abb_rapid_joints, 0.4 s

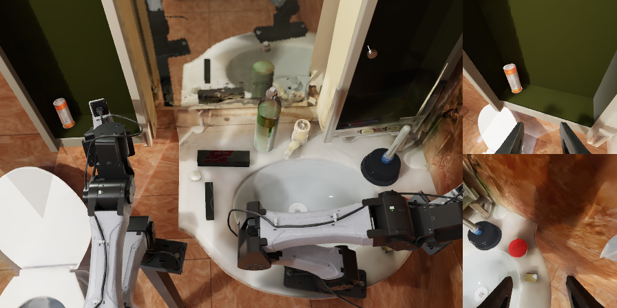R joints -83 38 55 -63 -24 -24, 97 -406 251, 49 -56 -67, -75 -67 0, 59. L joints 10 24 36 -35 -22 -2, 203 337 253, 76 53 -37, 52 -84 -13, 39. Camera -271 -38 1051, 49 8 -87, 15 -99 0
T_ROB_R: MoveAbsJ [-82.6,38.1,54.7,-63.5,-23.9,-24.4], vmax, fine, tool0;
T_ROB_R: g_MoveTo 58.6;
T_ROB_L: MoveAbsJ [10.1,24.3,36.4,-35.4,-22.3,-1.9], vmax, fine, tool0;
T_ROB_L: g_MoveTo 39.0;

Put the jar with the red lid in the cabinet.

T_ROB_R: g_MoveTo 58.1;
T_ROB_L: MoveAbsJ [-22.1,25.5,40.9,-50.3,-25.2,-10.3], vmax, fine, tool0;
T_ROB_L: g_MoveTo 50.3;
